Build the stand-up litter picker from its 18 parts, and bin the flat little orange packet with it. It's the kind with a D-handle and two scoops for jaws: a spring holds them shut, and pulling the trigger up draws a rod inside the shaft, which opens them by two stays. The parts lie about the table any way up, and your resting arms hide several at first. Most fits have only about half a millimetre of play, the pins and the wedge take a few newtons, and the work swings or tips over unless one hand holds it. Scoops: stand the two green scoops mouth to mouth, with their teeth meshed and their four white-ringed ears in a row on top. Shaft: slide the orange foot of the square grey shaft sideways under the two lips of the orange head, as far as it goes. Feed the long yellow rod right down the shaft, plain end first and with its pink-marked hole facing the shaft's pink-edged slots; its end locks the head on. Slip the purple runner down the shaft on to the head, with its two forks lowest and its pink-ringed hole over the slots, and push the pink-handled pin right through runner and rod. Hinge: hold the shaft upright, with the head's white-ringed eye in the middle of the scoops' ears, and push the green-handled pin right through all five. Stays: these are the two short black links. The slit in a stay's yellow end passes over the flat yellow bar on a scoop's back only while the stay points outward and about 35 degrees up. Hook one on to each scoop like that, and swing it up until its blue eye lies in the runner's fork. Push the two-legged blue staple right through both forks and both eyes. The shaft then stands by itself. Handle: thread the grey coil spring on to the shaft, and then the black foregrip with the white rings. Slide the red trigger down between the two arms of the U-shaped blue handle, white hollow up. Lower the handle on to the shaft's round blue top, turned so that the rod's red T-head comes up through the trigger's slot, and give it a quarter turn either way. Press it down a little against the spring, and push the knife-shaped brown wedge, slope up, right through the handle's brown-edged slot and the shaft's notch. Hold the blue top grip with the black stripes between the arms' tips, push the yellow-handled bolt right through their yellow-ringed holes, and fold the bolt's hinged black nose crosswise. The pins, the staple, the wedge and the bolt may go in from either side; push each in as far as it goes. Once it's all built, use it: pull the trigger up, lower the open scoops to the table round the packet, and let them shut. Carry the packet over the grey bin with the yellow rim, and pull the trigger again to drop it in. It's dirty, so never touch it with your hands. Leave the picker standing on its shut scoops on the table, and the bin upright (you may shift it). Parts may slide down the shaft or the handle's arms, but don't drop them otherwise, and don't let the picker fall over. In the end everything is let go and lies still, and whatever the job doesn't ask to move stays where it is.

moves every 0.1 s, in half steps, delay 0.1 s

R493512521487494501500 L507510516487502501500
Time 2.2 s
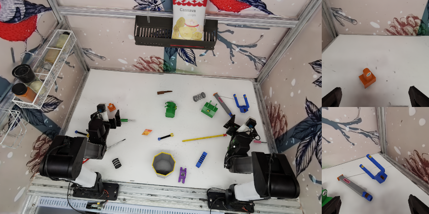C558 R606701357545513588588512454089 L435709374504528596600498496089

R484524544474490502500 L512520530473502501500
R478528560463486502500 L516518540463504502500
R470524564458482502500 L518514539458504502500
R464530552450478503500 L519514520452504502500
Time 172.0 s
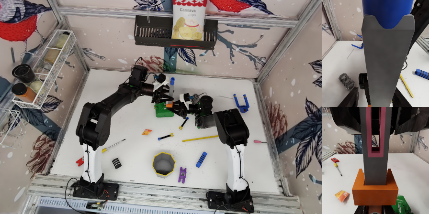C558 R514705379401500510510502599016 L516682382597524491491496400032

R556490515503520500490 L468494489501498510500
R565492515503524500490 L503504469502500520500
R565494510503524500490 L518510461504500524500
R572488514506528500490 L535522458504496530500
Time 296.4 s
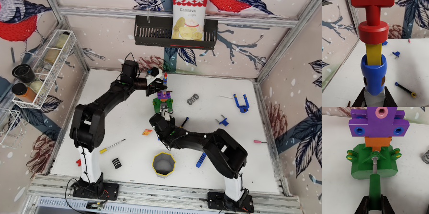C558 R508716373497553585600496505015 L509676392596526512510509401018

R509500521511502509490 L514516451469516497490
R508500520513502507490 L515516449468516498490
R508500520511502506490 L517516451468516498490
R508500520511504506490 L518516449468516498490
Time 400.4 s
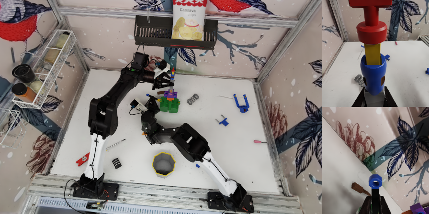C558 R492711399512500599554416494008 L519677397596526490490499401018

R499504499
R499504499
R500504500
R500504500
R499504499
R499504499
R499504499
R500504500
R501500499
R504496496
R504496496
R504498496
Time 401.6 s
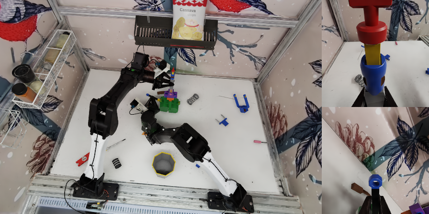C558 R492711398512500599555416494008 L519677397596526490490499401018

R504504499
R504510499
R503516500
R503516500
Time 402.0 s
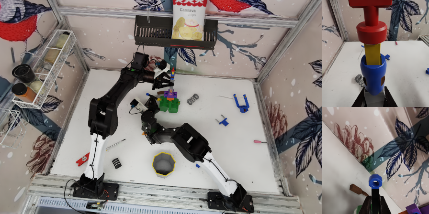C558 R492710398512500599555417493008 L519677397596526490490499401018

R504518501
R504518501
R506516503
R508516503
R508514503
R511514503
R511514503
R511516503
R511516503
R511518503
R510520502
R510522502
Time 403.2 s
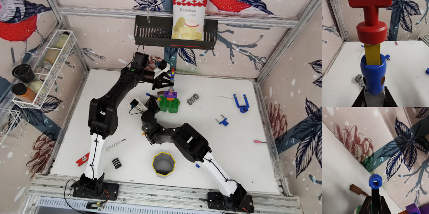C558 R492710398511499599556417493008 L519677397596526490490499401018

R511524500
R510524499
R513524499
R514522497
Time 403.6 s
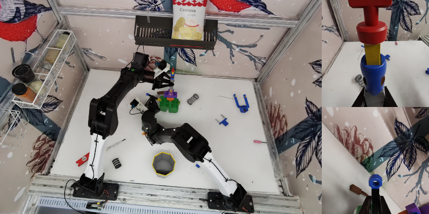C558 R492710398511499599556417493008 L519677397596526490490499401018

R514522500496500496492
R514520503
R514518503
R514518503
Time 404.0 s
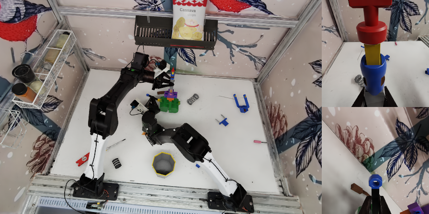C558 R492711398510499599556417494008 L519677397596526490490499401018

R514516503
R514516503
R514518503
R513516504
R513512504
R513508504
R513508504
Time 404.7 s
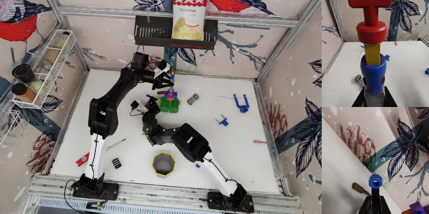C558 R492712398509500600555417495008 L519677397596525490490499401018

R511506503
R510506504
R508504503
R507504502 L497502503
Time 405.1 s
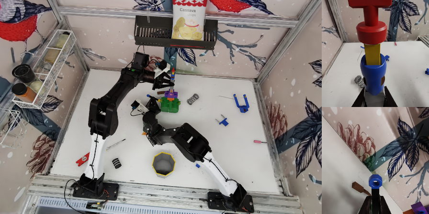C558 R493712398510500600555416495008 L519677396596525489489500401018

R507504502 L497502503
R507504502 L497502503
R506504500
R504504501
R504504501
R504504501
R504504501
R504504501
R504502501
R504504501
R503504500
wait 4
R500496500
R499492501499504501492
R496486501
R493478501
R490474501501504504492
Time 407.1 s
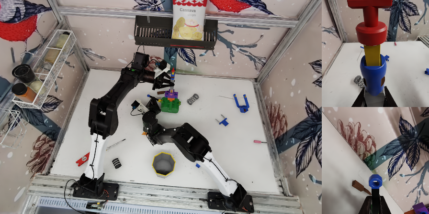C558 R493713398511502599553415496008 L519677396596525489489499401018

R484474501503504506492
R489476500503502506492
R492484497504500504492
R492492494
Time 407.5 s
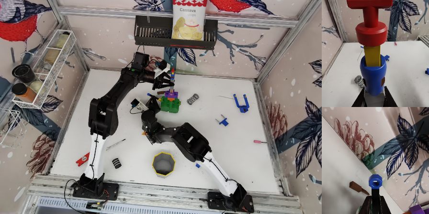C558 R493711399513502599553416494008 L519677397596525489489500401018

R492492494
R492492494
R492492494
R492492494
R493492496
R493494496
